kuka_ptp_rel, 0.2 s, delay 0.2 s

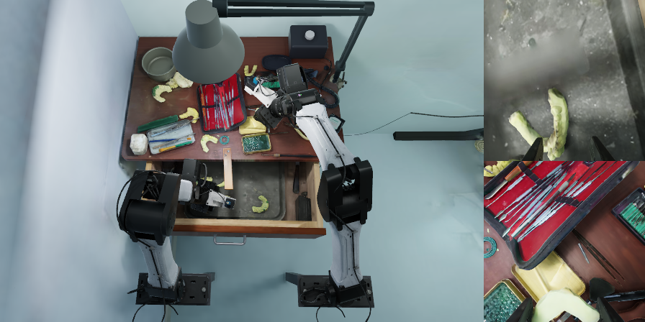R joints 15 133 115 -44 -22 -33, 525 -21 86, 32 47 -82, 81 -59 -2, 54. L joints -6 120 42 -2 23 99, 288 132 -113, 10 -40 -91, -94 26 -22, 40. Camera 72 25 916, 33 2 -94, 1 -100 -1

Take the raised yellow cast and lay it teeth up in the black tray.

R: PTP_REL {A1 -0.55, A2 -1.93, A3 -4.14, A4 1.64, A5 -4.62, A6 5.79}
R: GRIP(13.4)
L: PTP_REL {A1 3.27, A2 -2.38, A3 -0.43, A4 -1.71, A5 6.94, A6 -1.63}
L: GRIP(37.6)
